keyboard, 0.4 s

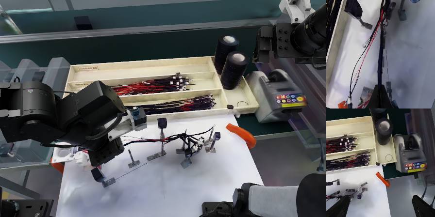R 255 278 343, 2 87 49, 100 0 -3, 95. L -112 457 211, 33 93 19, 42 4 -91, 4. Camera 596, 0 81 59, 100 0 0

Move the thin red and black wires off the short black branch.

L> d1 w1 x4
